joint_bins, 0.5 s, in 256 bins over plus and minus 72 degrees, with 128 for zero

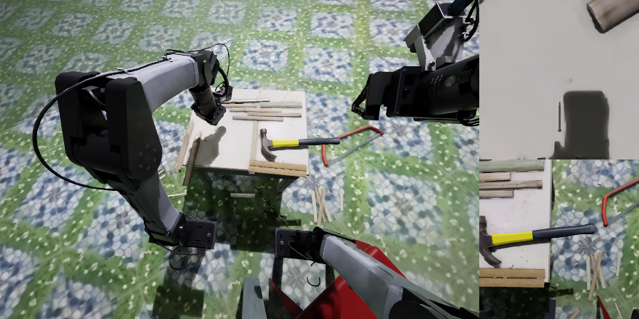R joints -12 78 98 -84 -6 -11, 277 -241 304, 45 1 -89, 1 -100 0, 92. L joints -8 115 87 -58 0 23, 388 147 56, 6 0 -100, -52 -86 -3, 20. Camera 60 -3 560, 34 7 -94, 9 -99 -4

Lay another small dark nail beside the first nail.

128 128 128 128 128 128 255 128 134 124 138 128 128 58
